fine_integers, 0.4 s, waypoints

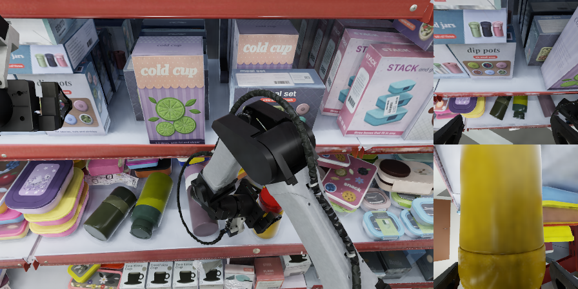R 340 -160 132, 37 -79 -49, 91 42 0, 93. L 269 271 514, 83 -1 -55, -2 -100 0, 93. Camera -86 3 757, 73 -3 -68, -3 -100 1
33982,-16043,13174,11602,18129,-6790,9280,26905,27053,51410,27618,-195,14790,9320

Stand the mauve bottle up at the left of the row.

30693,-9045,16286,14441,17002,-4863,9320,26907,27049,51423,27613,-196,14794,9320
